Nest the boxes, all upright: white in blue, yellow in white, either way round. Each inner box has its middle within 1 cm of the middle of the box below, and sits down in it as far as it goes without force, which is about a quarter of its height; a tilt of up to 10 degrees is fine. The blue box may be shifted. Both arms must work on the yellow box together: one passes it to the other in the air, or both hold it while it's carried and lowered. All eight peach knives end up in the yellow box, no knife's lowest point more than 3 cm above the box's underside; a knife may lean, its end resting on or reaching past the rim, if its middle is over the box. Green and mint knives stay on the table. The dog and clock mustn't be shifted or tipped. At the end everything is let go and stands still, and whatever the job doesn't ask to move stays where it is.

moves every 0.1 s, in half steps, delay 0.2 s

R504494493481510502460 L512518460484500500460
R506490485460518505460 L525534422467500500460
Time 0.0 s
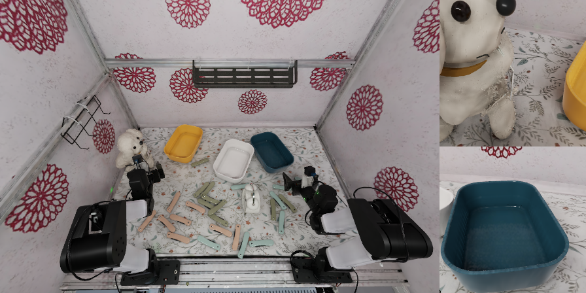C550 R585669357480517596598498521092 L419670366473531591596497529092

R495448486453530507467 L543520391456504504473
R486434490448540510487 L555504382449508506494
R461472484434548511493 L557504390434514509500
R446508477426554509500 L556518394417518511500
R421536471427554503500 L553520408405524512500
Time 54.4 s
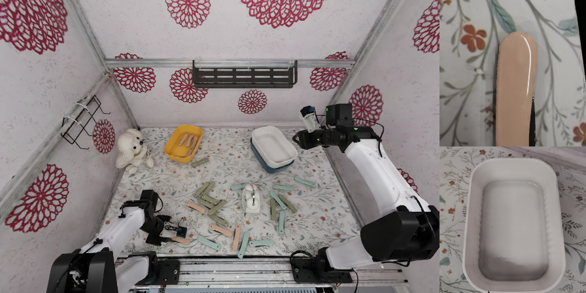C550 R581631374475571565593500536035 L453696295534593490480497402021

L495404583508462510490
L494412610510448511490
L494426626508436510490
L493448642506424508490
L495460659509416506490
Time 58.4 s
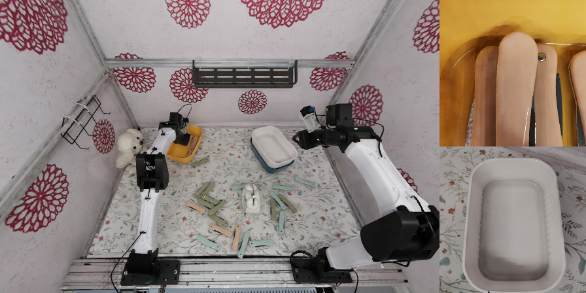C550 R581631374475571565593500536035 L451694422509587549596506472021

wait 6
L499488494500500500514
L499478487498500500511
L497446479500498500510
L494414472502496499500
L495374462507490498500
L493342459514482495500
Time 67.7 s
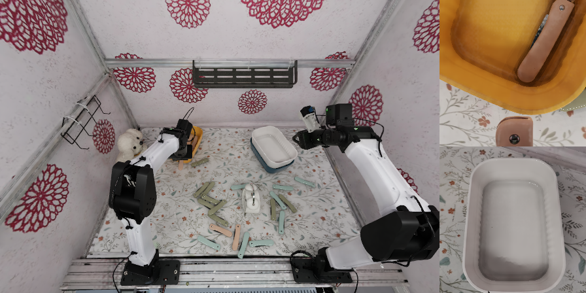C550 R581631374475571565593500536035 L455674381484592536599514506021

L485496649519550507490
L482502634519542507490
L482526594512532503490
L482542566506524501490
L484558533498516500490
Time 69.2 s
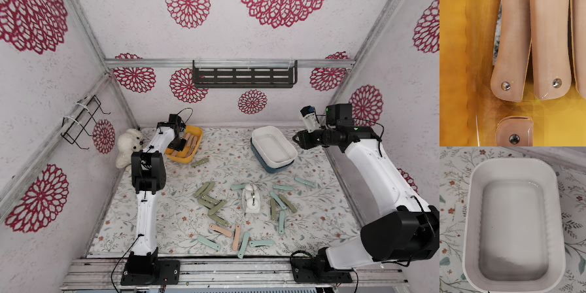C550 R581631374475571565593500536035 L443693408490593535594521473021

L503504521509504496490
L504502519507504496490
L504502517507502496490
L504500511
L504496509
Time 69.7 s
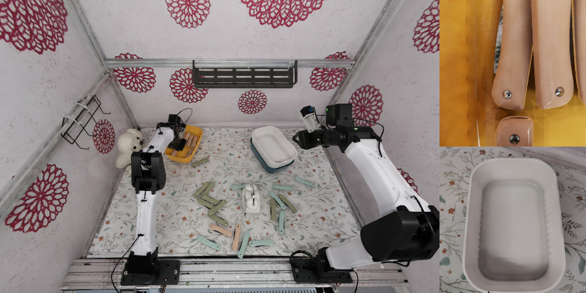C550 R581631374475571565593500536035 L443694410491593536594520472021

L503496505
L501494502
L501494502
L501494502
L502494500
L500496500
L502496500
L500494500
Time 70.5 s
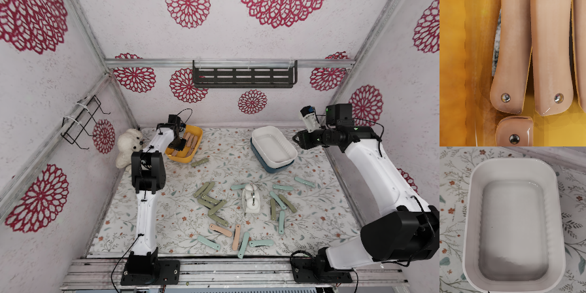C550 R581631374475571565593500536035 L443694411492592538594519472021

L500492500
L500492500
L501484496500500502514
L502474490498500501511
L505442489502500500510
L505410489506502501500
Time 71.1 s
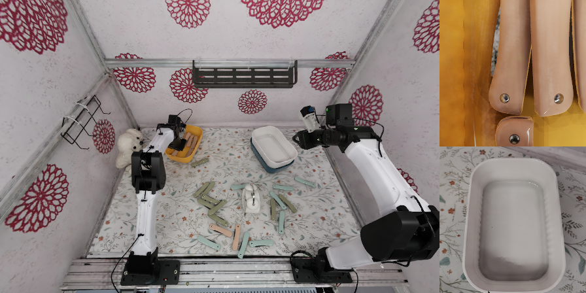C550 R581631374475571565593500536035 L443695411492592538594519472027

L513368491514506501500
L520336493522510503500
L534342469518518504500
L549368440509528506500
L565422390492536508500
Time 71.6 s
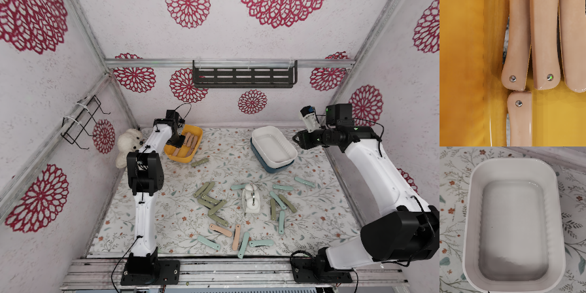C550 R581631374475571565593500536035 L443685409493591540594520472032

L573466357479544509500
L576490339475548510500
L577488342477550509500
L577482344480552506500
L576476347483554504500
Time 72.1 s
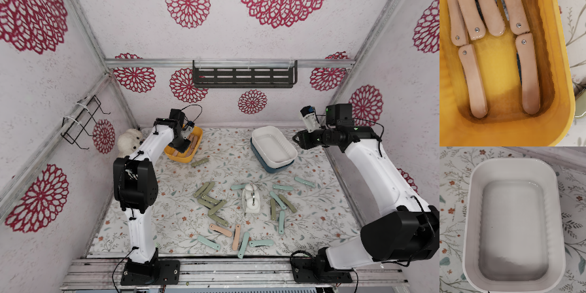C550 R581631374475571565593500536035 L455669390498592539585522452032

L576482347483560504500
L576490347481566502500
L573502351479572501500
L570508354478576499500
L567514356479580495500
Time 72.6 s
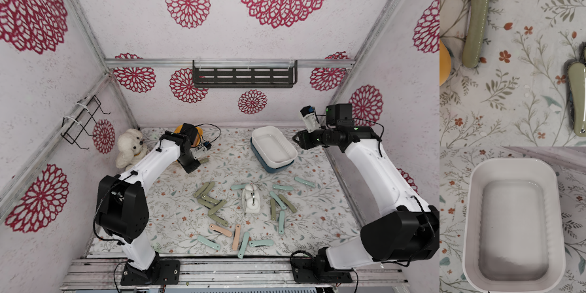C550 R581631374475571565593500536035 L470667361507596528561518423032

L567516358480582491500
L567516356482584488500
L569514358483584484500
L567514358486582482500
L566514362487580478500
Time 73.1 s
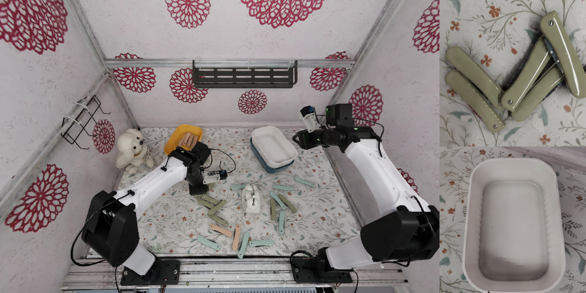C550 R581631374475571565593500536035 L486671332520598508512505401032

L555512375488570481500
L545510387490562481500
L531506415493544486500
L520504435492532490500
L509498461494518492500
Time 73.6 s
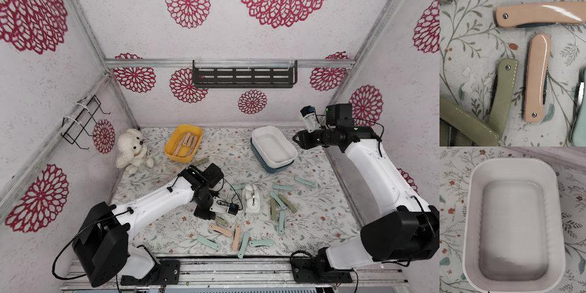C550 R581631374475571565593500536035 L497675309529595490467500406032

L504496476495510495500
L498496481494506499500
L498494483496504499500
L496494483496504499500
L496494483494504499500
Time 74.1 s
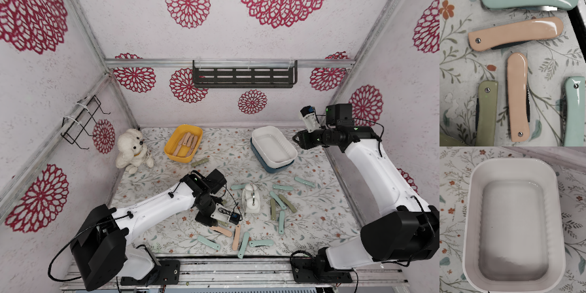C550 R581631374475571565593500536035 L499676305531594487458501409032

L496496483494504501500
L497500487
L496500491
L497500495
hold
hold
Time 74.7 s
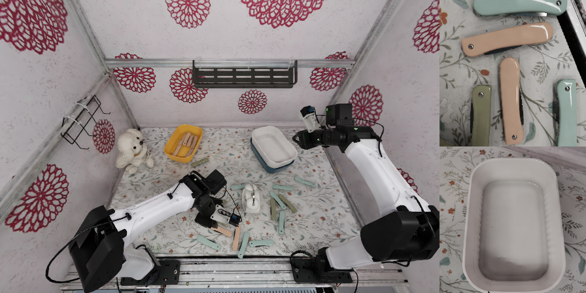C550 R581631374475571565593500536035 L499675303532594484457500410032

hold
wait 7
L534520512506490493509
L567540520512478486509
L575574504509480490506
L565600487503482497500
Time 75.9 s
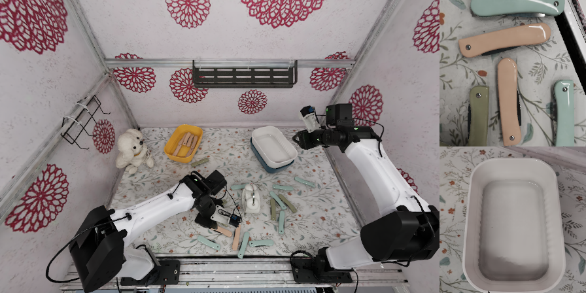C550 R581631374475571565593500536035 L501676302533593485457500410038

L541600485499486504500
L527588490499488504500
L514560501501488502500
L503542503503490503500
L501524506503492503500
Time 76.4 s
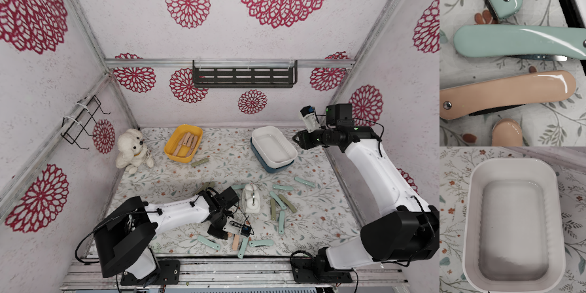C550 R581631374475571565593500536035 L510691298533593484460498408041

L497518505503494503500
L495516505503494503500
L493516504503494505500
L491516502501494504500
L491516502501496504500
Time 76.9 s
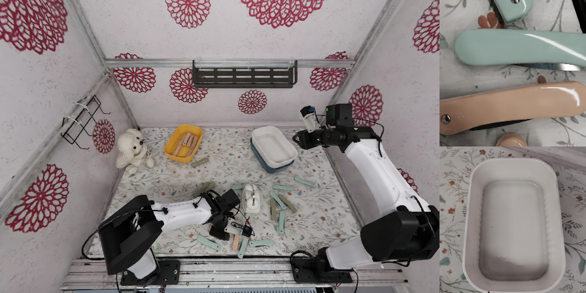C550 R581631374475571565593500536035 L511695298534593485462499408041

L492514500
L494510501
L498504501
hold
hold
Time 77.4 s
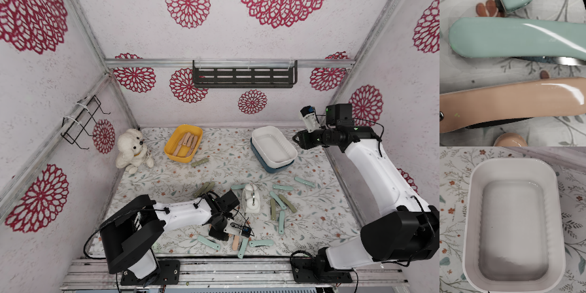C550 R581631374475571565593500536035 L510696298532594486464499407041

hold
L498500500500500500460
L498500500500500500460
L498500500500500500479
L498500500500500500479
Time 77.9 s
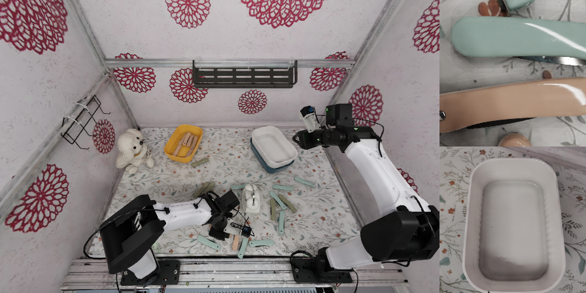C550 R581631374475571565593500536035 L510697298532594487464499407022

L499500498500500500479
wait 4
L480480497496496509490
L460462497491492519490
L460428519494482515490
L474396547500476508490
L483384588510460500490
L480392610513450499490
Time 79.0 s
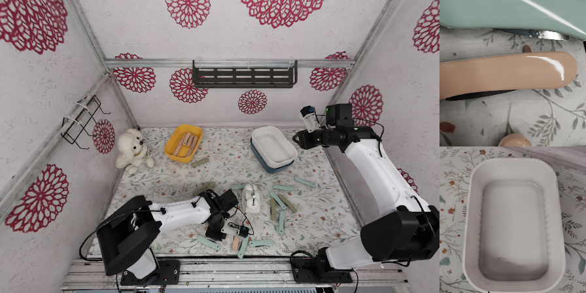C550 R581631374475571565593500536035 L505695296525595484466493406022

L459420628512436501490
L444440641512426503490
L437452651510420500490
L439458658511416498490
L440464663512416495490
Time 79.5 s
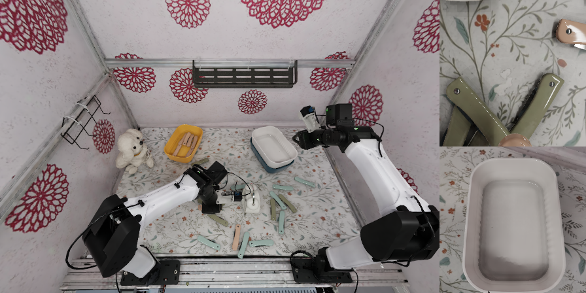C550 R581631374475571565593500536035 L499677321529596502505500400022

L440466663512418493490
L440466663515424489490
L444464665518428486490
L442470663518436486490
L443474661516444485490
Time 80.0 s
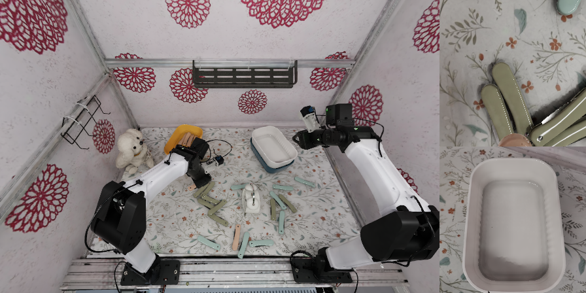C550 R581631374475571565593500536035 L486674346524595518551503414021

L441480659515450487490
L442484657513454487490
L441486652513458487490
L440488648512458486490
L437490641510460486490
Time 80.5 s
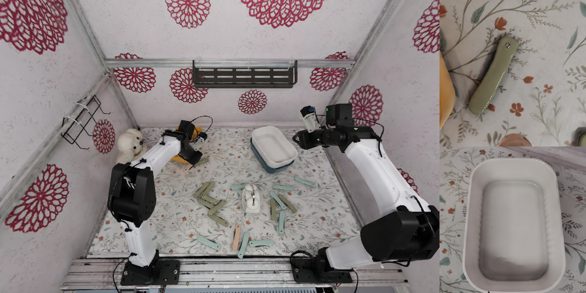C550 R581631374475571565593500536035 L473674378521592533581502441021

L438494637508462485490
L442502624505466487490
L447512611503470488490
L461530575498480491490
L472546549493486494490
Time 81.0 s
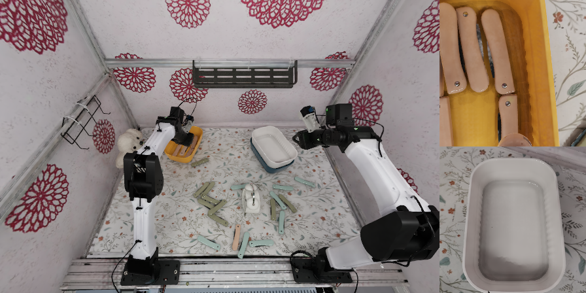C550 R581631374475571565593500536035 L462675403518589542592500462021

L483564512484494496490
L491572496480496497490
L493564488482498498490
L494550492486500499490
L494526501494500499490
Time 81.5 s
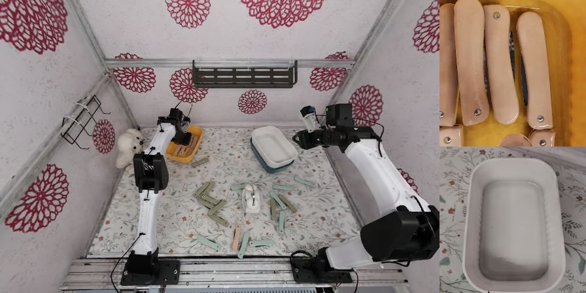C550 R581631374475571565593500536035 L457686412516591537595495471021

L494512509
L493500511
L493498511
L493498511
L493498511
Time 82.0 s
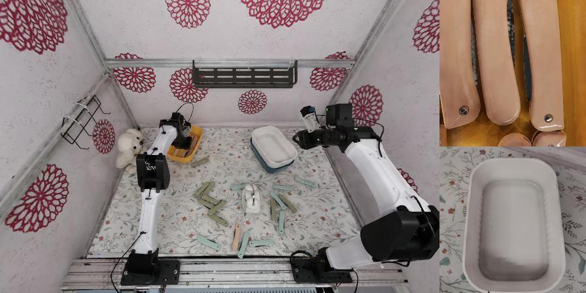C550 R581631374475571565593500536035 L457693409515594530596493471021

L493498511
L493498511
L495498511
L496498509
L498500508
L501500506
L503500505
L501498504
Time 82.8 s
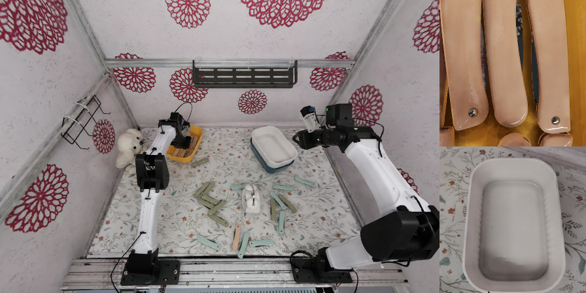C550 R581631374475571565593500536035 L456693410516594531596493472021

L501496502
L501496502
hold
hold
hold
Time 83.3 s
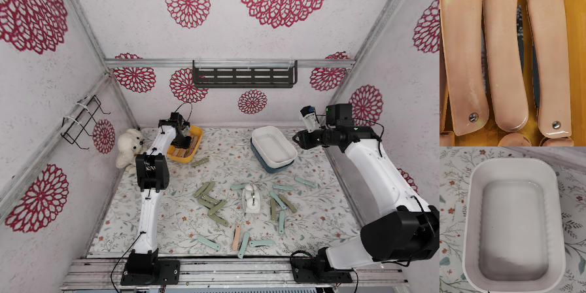C550 R581631374475571565593500536035 L456693411516594531596493472021

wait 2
L500488498500500500514
L500474500502500499511
L500436508513498499509
L499404512521498497500
L502366509532494497500
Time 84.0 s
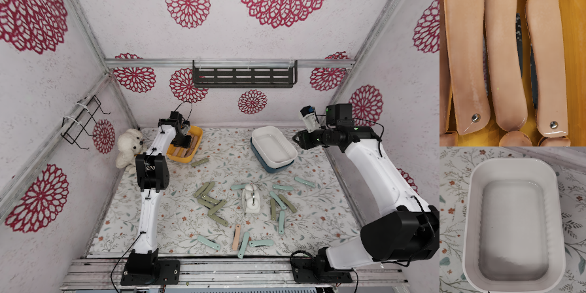C550 R581631374475571565593500536035 L456692411516593533596493471032

L505328505540492495500
L522332470541490493500
L533358440535488492500
L551412391522488493500
L570446373516490494500
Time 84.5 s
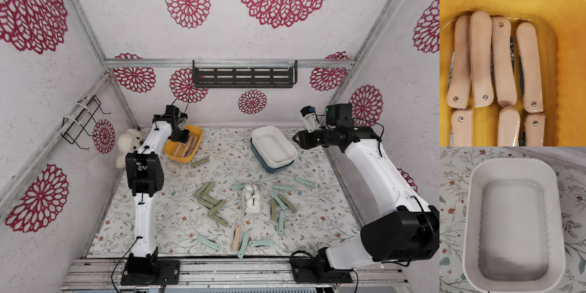C550 R581631374475571565593500536035 L456675408517588544596495473032

L575464360514488495500
L571464359514486495500
L563460365518482494500
L559460366518480492500
L556466367518478492500
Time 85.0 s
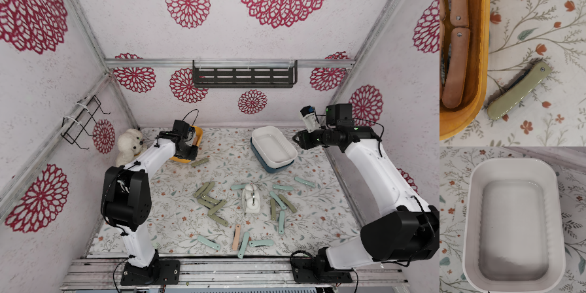C550 R581631374475571565593500536035 L470671380519588544596493473032

L554472369519476490500
L552484369519474490500
L548494368519470488500
L546506367518468486500
L542512368518468486500
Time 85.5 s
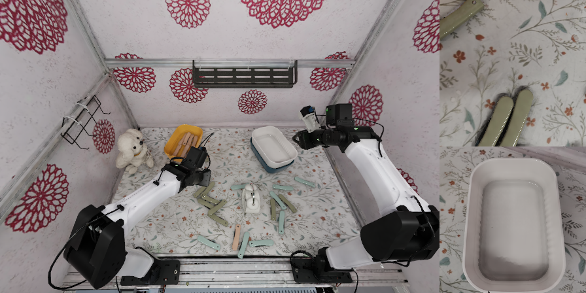C550 R581631374475571565593500536035 L487668346521584550596492475032

L541514370518468484500
L541514372519468482500
L543516371518472484500
L541518370516476483500
L536522383515482489500
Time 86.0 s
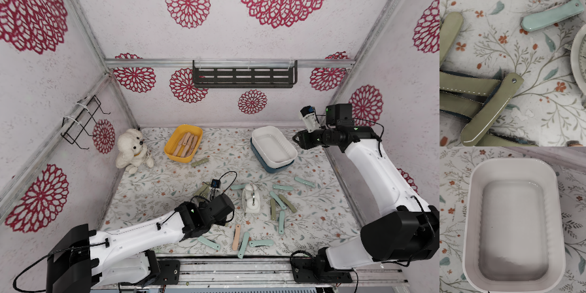C550 R581631374475571565593500536035 L503672314525579556596487475032

L531524398514486495500
L520510435514486495500
L518494459512488493500
L502486490512486493500
L492486506512488495500
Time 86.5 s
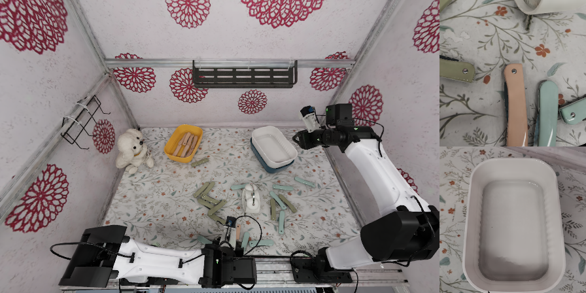C550 R581631374475571565593500536035 L515679287528577557595486471032

L484488515511488496500
L484488515511492498500
L485490513510492500500
L485490513510494500500
L487490509508496500500
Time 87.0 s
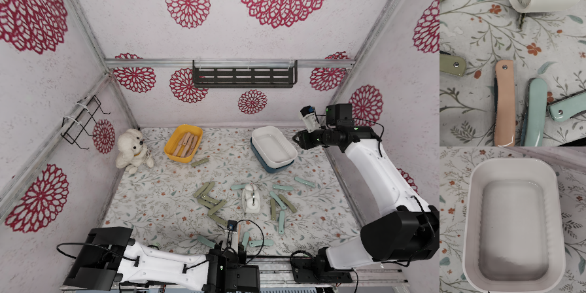C550 R581631374475571565593500536035 L516678286528575559595484475032

L490492506
L493496504
L495496503
L496498501
L496502499
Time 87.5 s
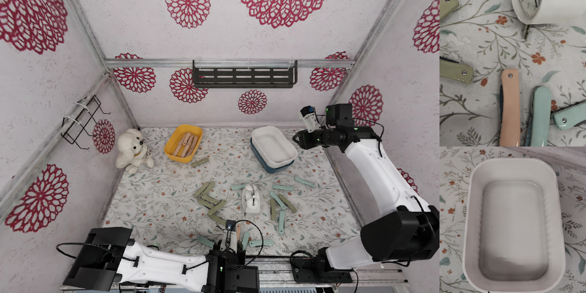C550 R581631374475571565593500536035 L515677287527573563596485476032

L496504499
L496506499
hold
hold
hold
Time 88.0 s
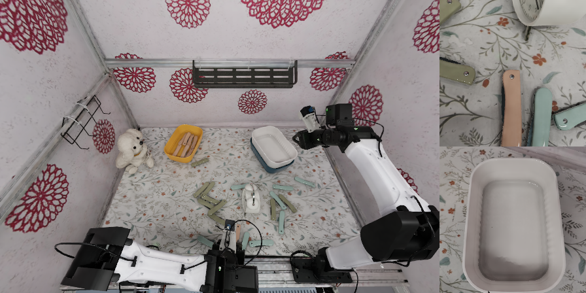C550 R581631374475571565593500536035 L515677287527573563596485476032

hold
L529514515498504491506
L557530530497510485506
L555556552498506489500
L547576569499502496500
L533580559500502502500
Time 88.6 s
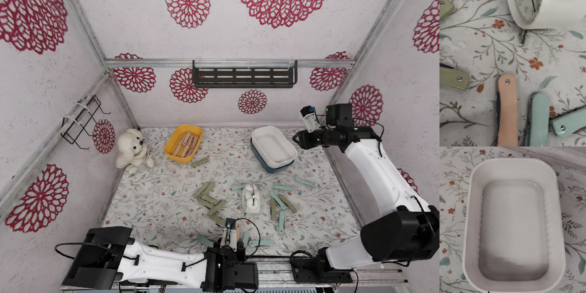C550 R581631374475571565593500536035 L516678289530572563595482476037

L527570550498502501500
L525550526
L521540513499504498500
L516530502498506500500
L510526500
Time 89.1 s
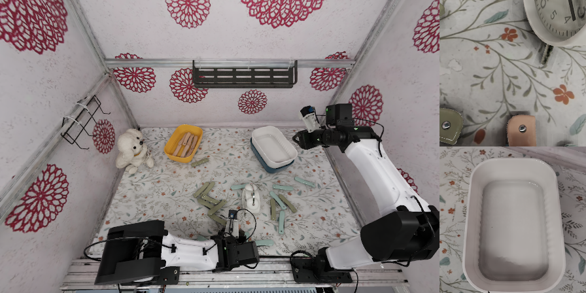C550 R581631374475571565593500536035 L519692301526572564597485479037

L508518500
L506516499
L506514499
L506514499
L504514499
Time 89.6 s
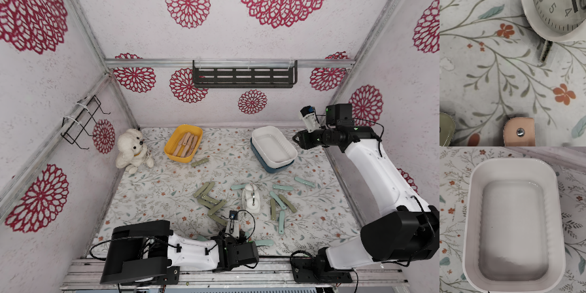C550 R581631374475571565593500536035 L520694301527572564596484478037

L504514499
L504512501
L502508500
hold
hold
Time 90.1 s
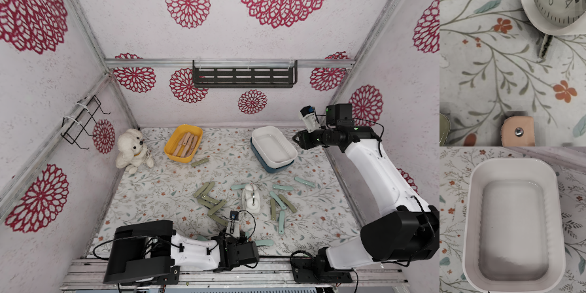C550 R581631374475571565593500536035 L520696301527573563596485477037

hold
hold
hold
L498500501500500500463
L500500502500498500463
L498500501500498500480
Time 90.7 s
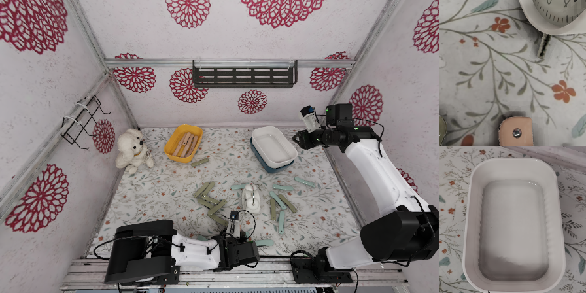C550 R581631374475571565593500536035 L520696301527573563596484476037

L498500501500498500480
L498500500500498500480
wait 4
L482490498500500510490
L466478496497502520490
L468446496498506518490
L478414499500512510490
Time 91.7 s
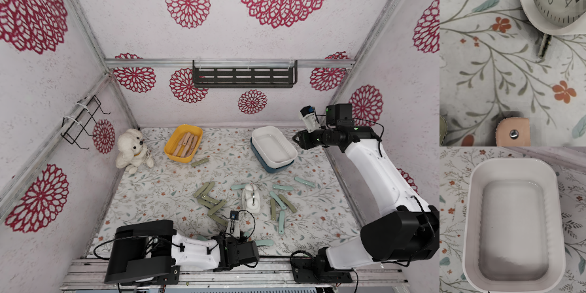C550 R581631374475571565593500536035 L520696301527573563596484477021

L490392518500518500490
L494388535499522496490
L475412572500522500490
L463432594501522504490
L452452614501520506490
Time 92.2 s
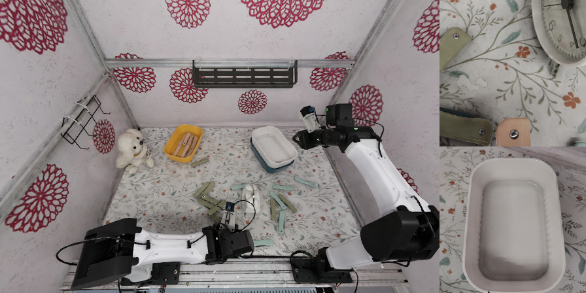C550 R581631374475571565593500536035 L514684304524575561596490474021

L448462621502522509490
L449462626502524507490
L456454631505524503490
L466444640509524498490
L469446645511524498490
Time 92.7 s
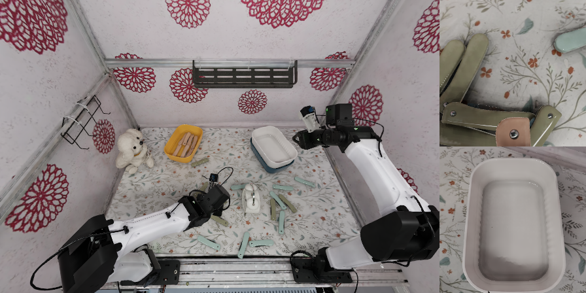C550 R581631374475571565593500536035 L495678330516580558597497476021

L467452644511522498490
L466456644511522498490
L466462642511520498490
L465468638511520498490
L462474633508518500490
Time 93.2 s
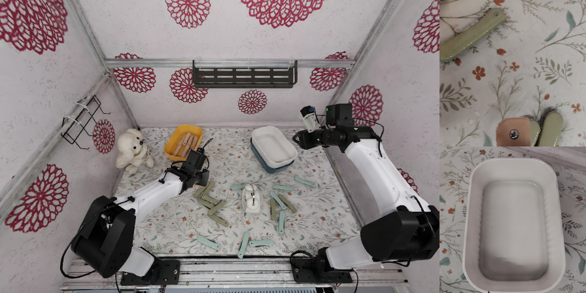C550 R581631374475571565593500536035 L480674358514581557597500476021

L459478630508518502490
L457480629506518501490
L455482627506516501490
L454480631508514500490
L455478635510514500490
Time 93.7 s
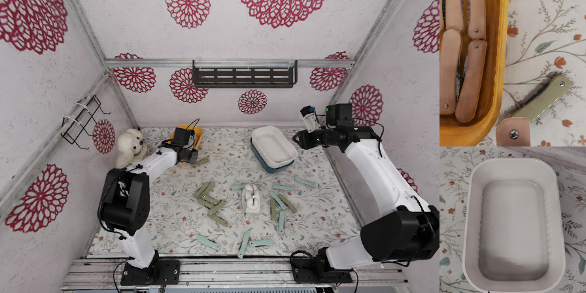C550 R581631374475571565593500536035 L468675382512582556597502475021

L459476636516512500490
L462478631521512499490
L471500594521512499490
L480520565519510498490
L492546525513510499490
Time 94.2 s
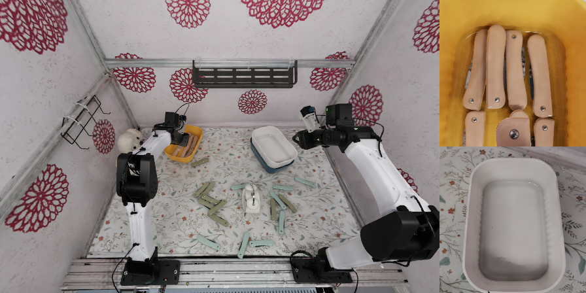C550 R581631374475571565593500536035 L455676409511580559597505475021

L499560506511510498490
L504562493507510498490
L505548497507510496490
L505516514511508496490
L506500520513508497490
